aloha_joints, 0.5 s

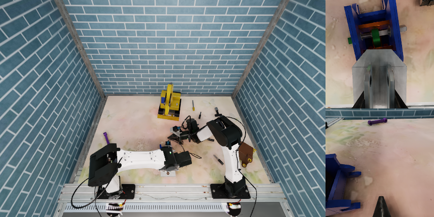R joints 26 126 52 35 -57 -36, 320 9 19, 0 94 -35, 100 0 0, 0. L joints -75 94 63 -53 -17 -75, 124 26 82, 31 -2 -95, 0 -100 2, 33. Camera -130 62 874, 64 -1 -77, 0 -100 1
[-1.310, 1.642, 1.096, -0.931, -0.297, -1.304, 0.36, 0.458, 2.200, 0.903, 0.604, -1.000, -0.624, 0.00]

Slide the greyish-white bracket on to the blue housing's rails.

[-1.306, 1.625, 1.077, -0.932, -0.333, -1.297, 0.23, 0.458, 2.200, 0.903, 0.603, -1.000, -0.624, 0.00]
